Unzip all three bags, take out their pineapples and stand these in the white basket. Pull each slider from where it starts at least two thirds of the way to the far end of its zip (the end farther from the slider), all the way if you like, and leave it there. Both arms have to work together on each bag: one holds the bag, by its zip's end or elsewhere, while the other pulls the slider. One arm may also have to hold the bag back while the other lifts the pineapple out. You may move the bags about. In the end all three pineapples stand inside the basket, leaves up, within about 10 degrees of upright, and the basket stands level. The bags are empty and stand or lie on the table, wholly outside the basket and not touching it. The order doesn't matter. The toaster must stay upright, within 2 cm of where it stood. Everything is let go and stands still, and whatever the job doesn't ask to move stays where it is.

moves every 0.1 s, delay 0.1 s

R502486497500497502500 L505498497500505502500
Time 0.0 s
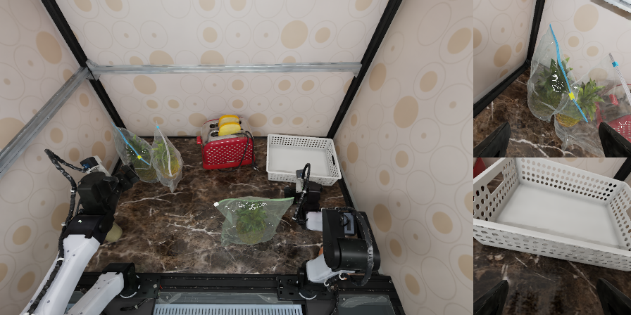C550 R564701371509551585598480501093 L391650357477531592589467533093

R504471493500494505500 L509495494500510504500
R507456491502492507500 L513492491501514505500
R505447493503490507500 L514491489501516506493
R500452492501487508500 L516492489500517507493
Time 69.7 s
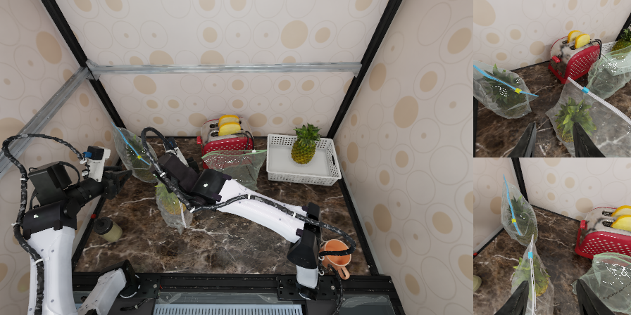C550 R447635349462550578589499545050 L406636346541540582590498456039

R470519509 L512497489506522497500
R475521506 L512495491506519497500
R481523508499502497500 L512491491507518497500
R486522510499502497500 L511489492508516498500
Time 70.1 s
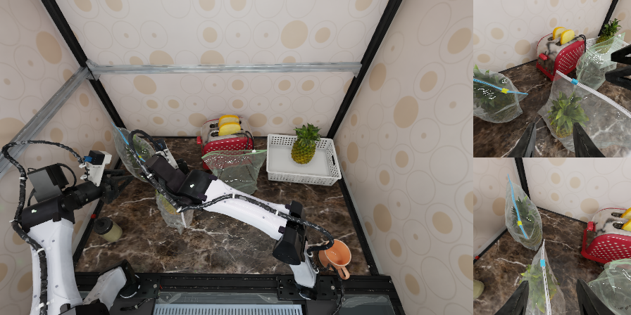C550 R439638351461549578589499545050 L407639344553539575583496444039

R489521511499502497500 L509486492508515498500
R491522512499502497500 L509486493508514498500
R491522511498502497500 L507487494507512497500
R490521511498501497500 L507488494507511497500
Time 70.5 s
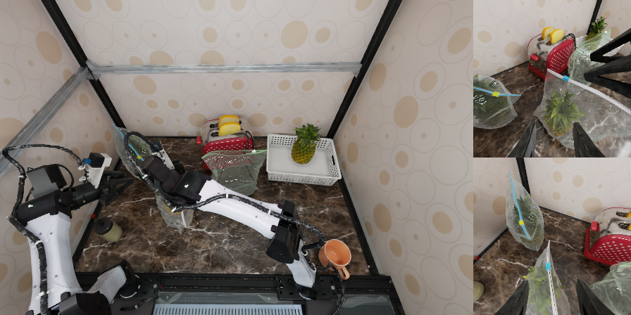C550 R436640352462550578589499545050 L408639343560538570577497436039

R490520511498501498500 L507487495507510496500
R492522511498501497500 L506487495507510496500
R494522511498502497500 L505486496507509496500
R495520510498502497500 L505486498506507496500
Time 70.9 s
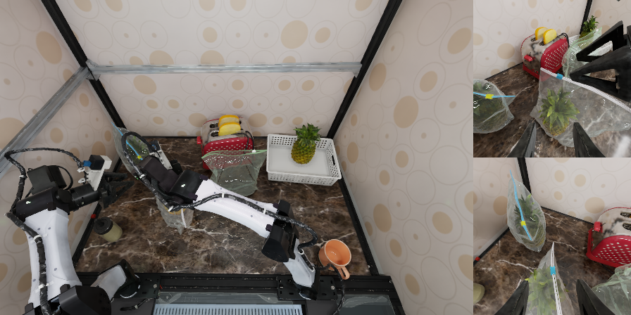C550 R434641353461550578589499545050 L408640341564538567573497431039

R497518509498501497500 L505486499506506496500
R498517508498501497500 L504485500506504496500
R499517508498501497500 L504485500506504496500
R499517507498502497500 L503485501506504496500
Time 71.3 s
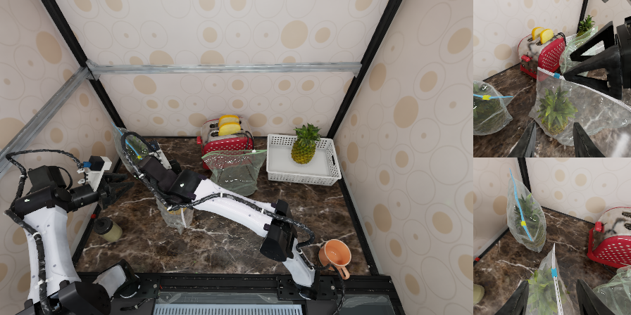C550 R433642354461550577589499545050 L409640341566537565571498430039

R498516506498501497500 L503487501505503496500
R499512503 L502492500503502496500
R500506501 L502495500502501498500
L501497500
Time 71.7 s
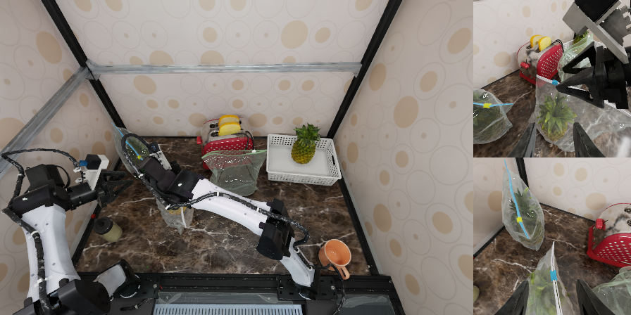C550 R433646355463552577590498544050 L409637341569532565569499428039

hold
hold
hold
hold
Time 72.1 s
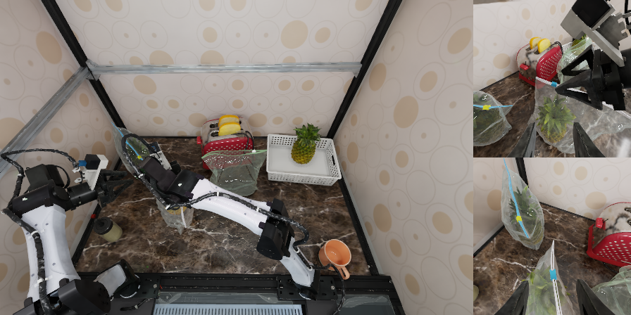C550 R433646355464553577590498544050 L409636341569531565569499427039

hold
hold
hold
hold
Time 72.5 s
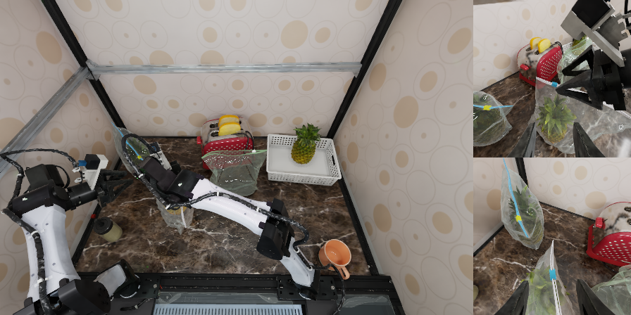C550 R433647355464553577590498544050 L409636341569531565569499427039

hold
R499503504
R497507507
R496510509501501500500
R495510507
R493513506
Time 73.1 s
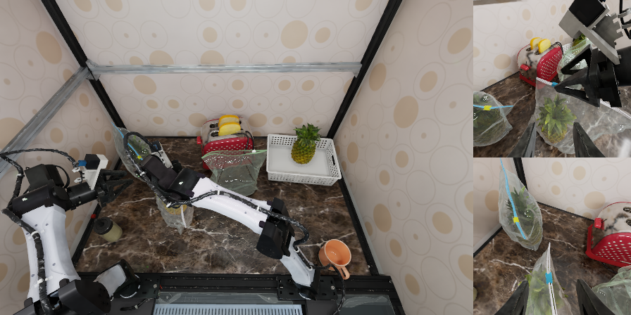C550 R433647357464553577590498543050 L409636341569531565569499428039

R493514506
R494515507
R494516507
R494518507
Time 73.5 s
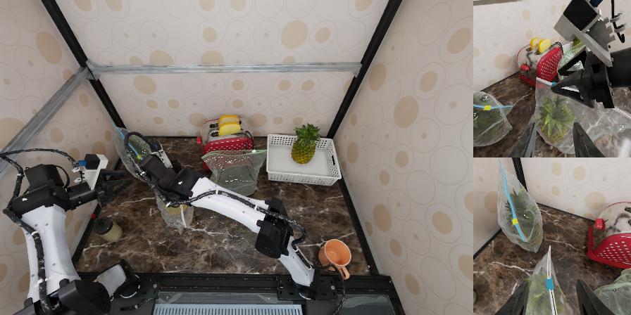C550 R433648358464552578590499543050 L409636341569531565569499428039

R494519506
R495518504500499498481
R496515502500499498481
R496513501500499498490
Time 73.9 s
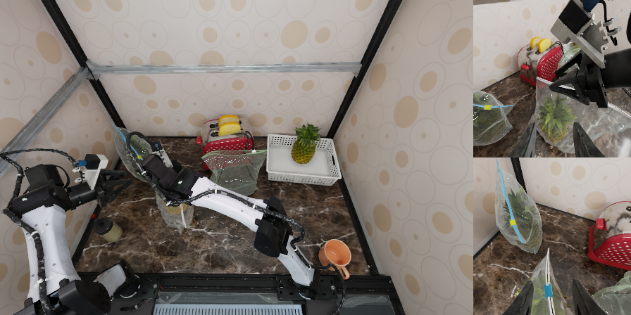C550 R432649360464552578591500542036 L409636341569532565569499428039

R496512501
R496512501
R497512501
R498509500500499498468
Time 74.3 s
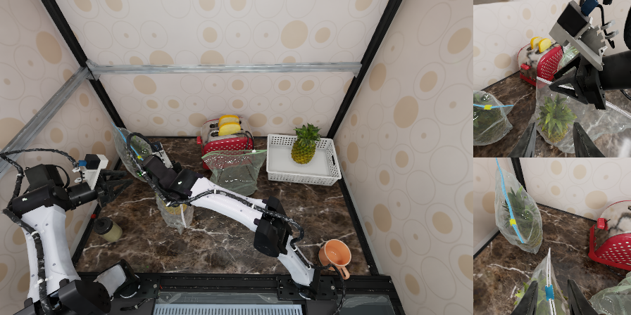C550 R432651360464552578591499542032 L409636341569532565569499428039

R499504500500500499468
R499499500501500500489
R500498500501500500492
R500498500501500500492
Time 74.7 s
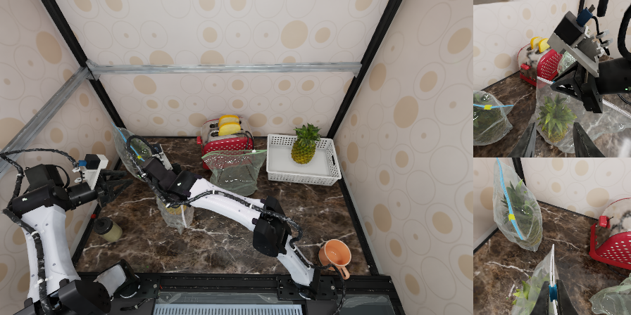C550 R431653360464553577590498543008 L409636341569532565569499428039

R500498500501500500492
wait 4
R500484500
R500469500
R501469500
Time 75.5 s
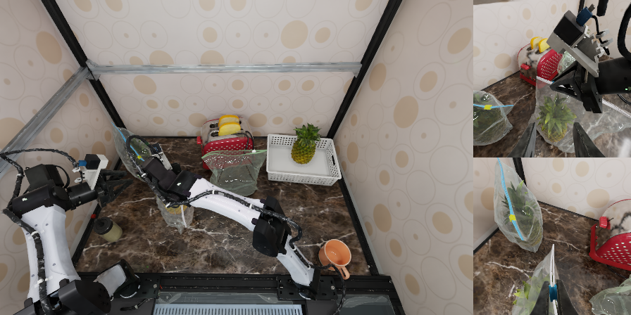C550 R430652360464552577590498543008 L409636341569532565569499428039

R508478489500493500492
R515494477498485498492
R519495467498477499492
R516475463500473505492
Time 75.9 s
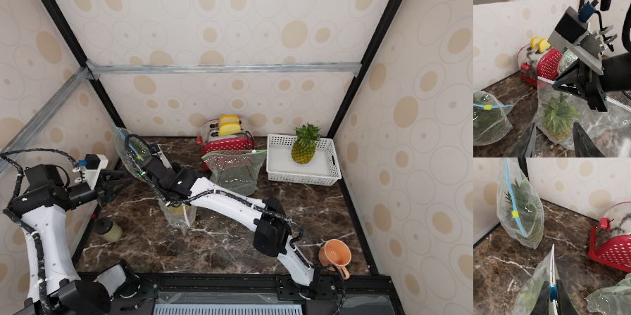C550 R432653358462555574587494549008 L409636341569532565569499428039

R517467464500470508492
R517471466500469508492
R519478469499469506492 L510503497500508500500
R520482471499468505492 L521505495500516500500
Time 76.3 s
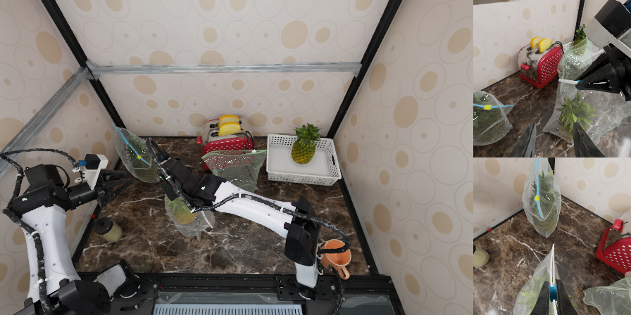C550 R440650349444555561572496570008 L409636341569532565569499428039

R522484471499468505492 L529507493499522499500
R526485471499467505493 L534508490499525498500
R529486469498466504493 L536507488500525498500
R531486468498466504493 L537505486501526498500
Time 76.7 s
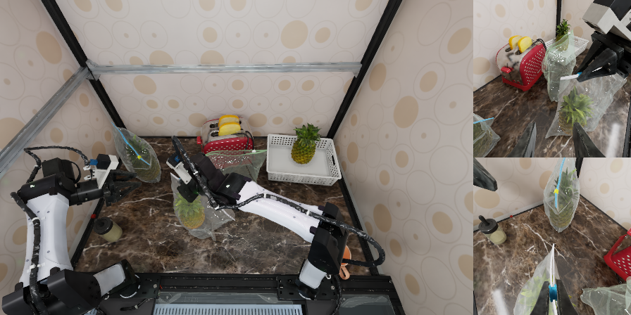C550 R449649345429555544552498586008 L417639340580534549553499415039

R532488466498465503493 L541505486502525495500
R534488463498465503493 L543506487502525492500
R531491463498467503493 L546507486501523490500
R529494463497469503493 L545510488499522489500
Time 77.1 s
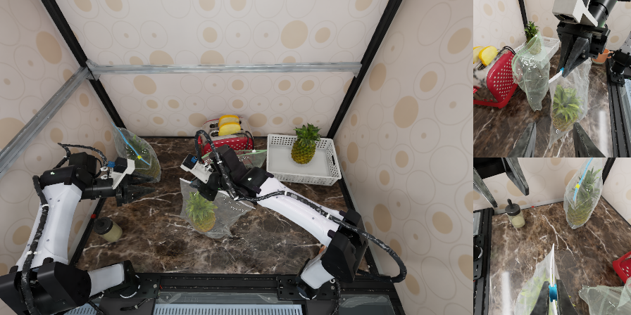C550 R459649341420555523527499596008 L430641336591533526527502404039

R519494467497475503493 L532509493498515490500
R513502471497482503493 L531508495498515490500
R508509474496488502493 L533509495498515490500
R507509478496492502493 L530509495497514491500
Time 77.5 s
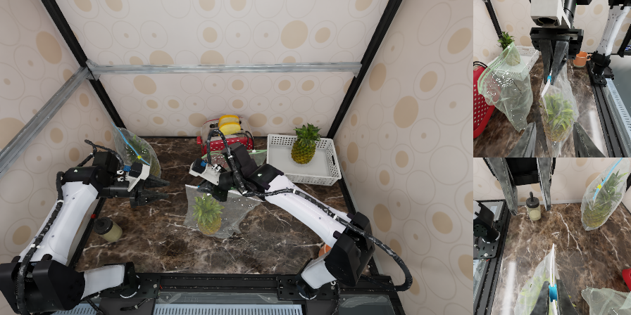C550 R464650337416554508509499600008 L442643333596527508507503400039

R505500484496494503493 L525510498497508493500
R504494487496496503493 L521509501496503494500
R504491487496496503493 L515508501496501496500
R504491487496496503493 L516503500498500496500
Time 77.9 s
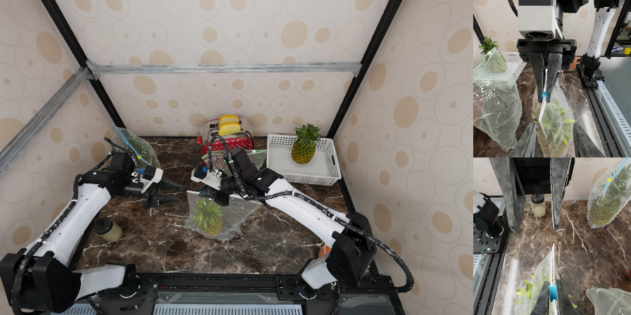C550 R464654335416554505506499600008 L450647331597523498498501400039

R504491487496496503493 L514503503499500497500
R504491487496497503493 L515508500498500498500
R503491489497497502493 L510506503
R502493491497498501493 L508508503
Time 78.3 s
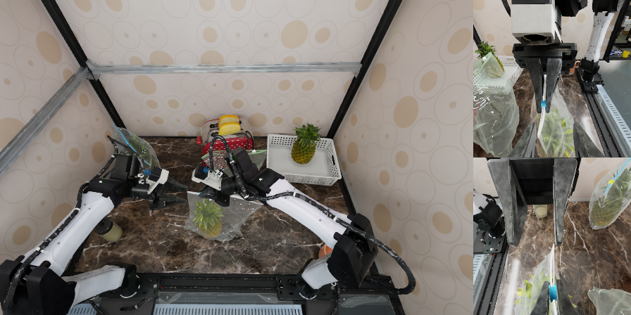C550 R465653334415553504504500600008 L454647331598521497497501400039

R501497494 L508508503
R500499498 L509510501
R500499499 L509510501
R500498500 L509509501
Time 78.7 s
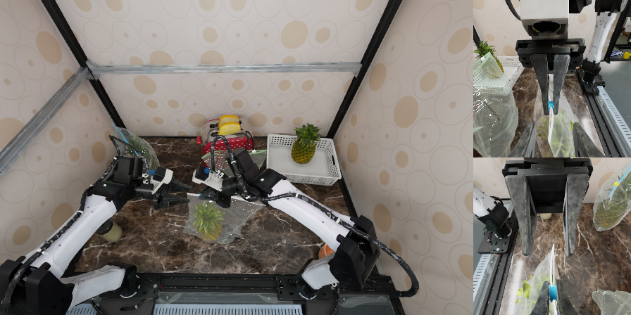C550 R465652332415552501502502600008 L457648331598520497497500400039

R500498501 L507508501
R500497502 L504507501499499500490
R500497502 L502506501499499500490
R499497502 L501507500499499500494
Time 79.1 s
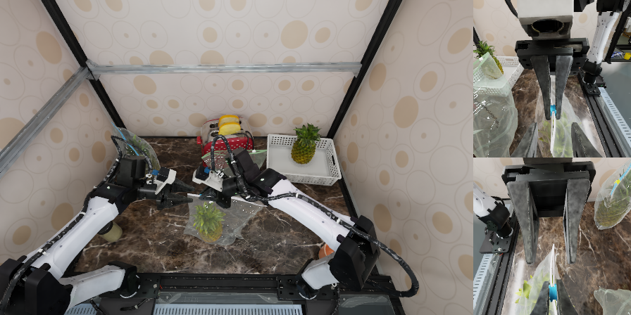C550 R465652332415553500502503600008 L459648332598520497497500400033

R499498502 L501508499
R499499502 L501508499
R499499502 L501506499
R499499502 L500502500500500501470
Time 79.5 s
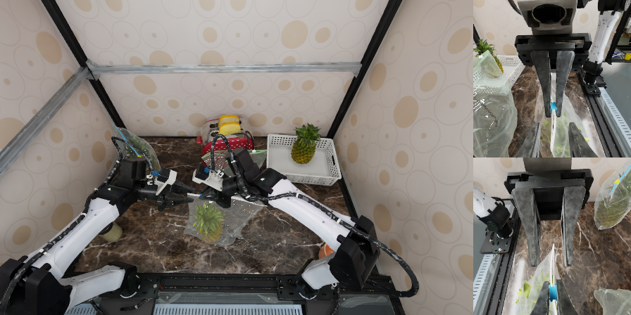C550 R465652332415553500503504600008 L459650332598520498498499400030

R499499503 L500501500500500501470
R500500503 L500501499500500500489
R499499502 L500501500501500500490
L500501500500500500490
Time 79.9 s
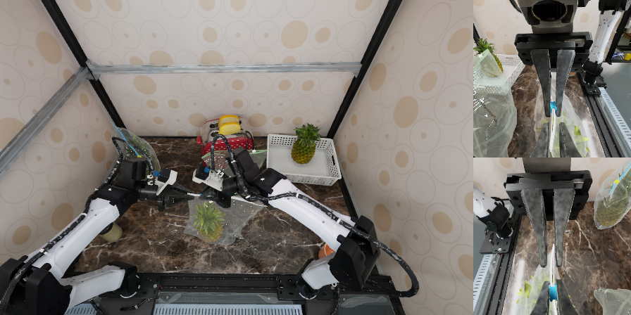C550 R465652332415553501503504600008 L459650332598520498498499400010

L500501500501500500490
R499499502
R499499502
R499499502
R499499502
R499499502
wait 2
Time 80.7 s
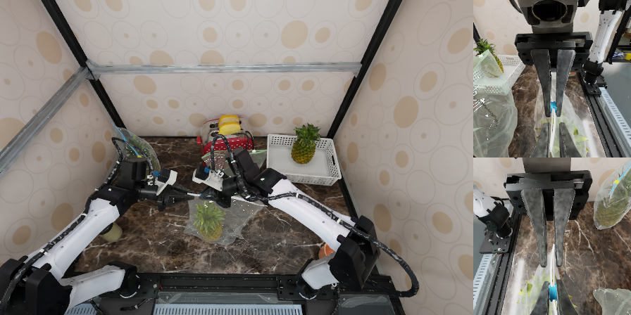C550 R465652332415553501503503600008 L459650332598520498498499400010

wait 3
R514503501
R528506500
R541509499
R550511498
R552511497
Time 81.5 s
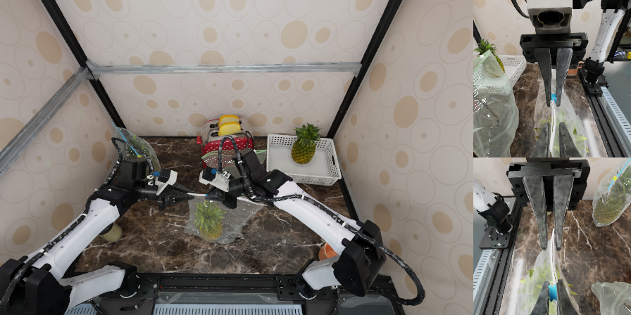C550 R471653332415553501502502600008 L459650332598520499499501400010

R552511496 L500501498
R552511495 L499501497
R551511495 L499501497497501501490
R550510495 L499502497497501501490
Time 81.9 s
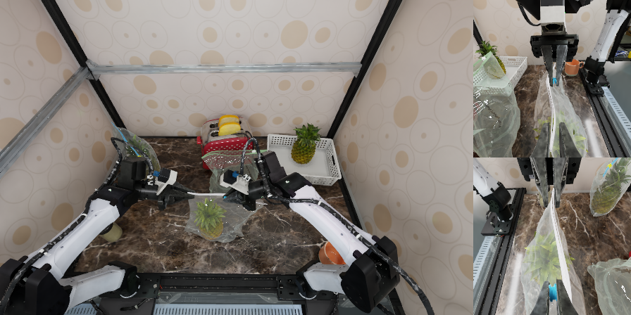C550 R486657332415553502502501600008 L459650332598520499499502400010

R550510494 L500501497
R550510494498500502493 L500501498
R549511492497500502493 L500501497497501500490
R548511491497500503493 L500501497497501500490
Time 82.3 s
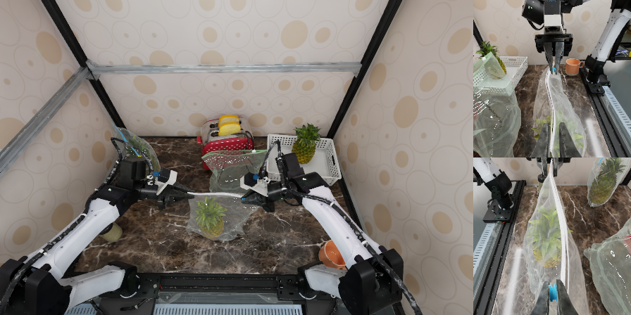C550 R501660332416554502502499600008 L459650332598520500499503400010

R547511490496500503493 L500501497496501500490
R532508489494499503493 L500501498496500500490
R516504489493499504493 L500500498496500500490
R504500490493499504522 L500499499497501499524
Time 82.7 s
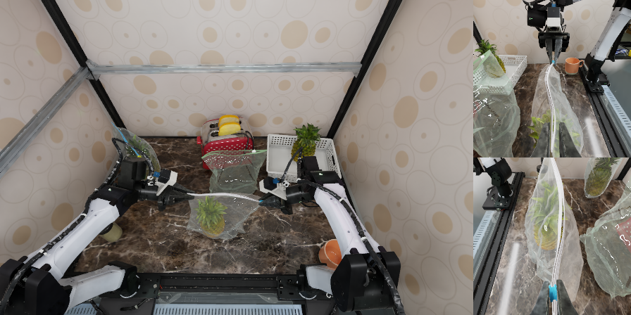C550 R515663332416555504502496600008 L459650332598521499499502400010

R500498490493500504522 L500497500499501499524
R499498489492500504517 L501496501500500499519
R498500487491499504500 L501494505504499498500
R498501487491499504500 L501494506505499498500
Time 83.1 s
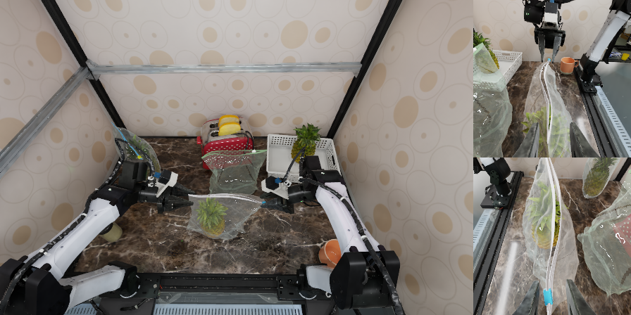C550 R516662333416554505503495600029 L459651330598522497498495400032

R499501488492499503500 L501495506505499499500
R499502490493499502500 L500497504504500499500
R499503493495500501500 L500498503
R494490496496501495500 L492495502502500502500
